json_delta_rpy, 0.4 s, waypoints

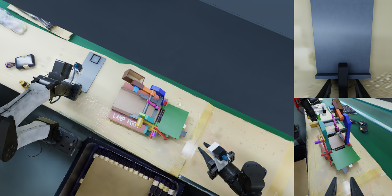R 208 -170 204, 37 84 -40, 91 -41 0, 23. L 213 406 19, 26 0 -96, 2 -100 1, 41. Camera 64 -26 1053, 24 12 -96, 45 -89 0

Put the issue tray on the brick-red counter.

{"right": {"grip": 0.25}, "left": {"position": {"x": -1.1, "y": 0.1, "z": -0.9}, "rotation": {"roll": 0.0, "pitch": 0.1, "yaw": 0.1}, "grip": 0.38}}
